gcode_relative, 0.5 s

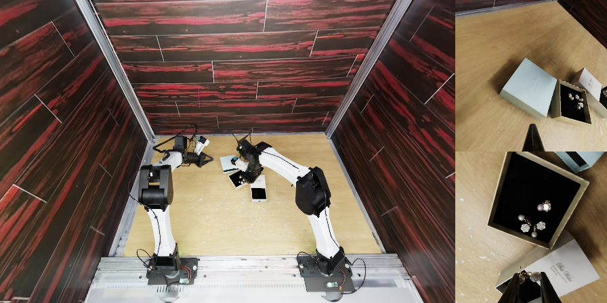R 361 -29 80, 5 9 -99, 77 -63 -2, 23. L 481 164 100, 29 -81 -51, -73 -54 43, 0. Camera -112 61 892, 63 1 -78, -1 -100 -3

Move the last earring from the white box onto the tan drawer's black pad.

T1 G91 G1 X25.4 Y31.9 Z-5.6 A3.9 B-4.0 C10.4 S22.1
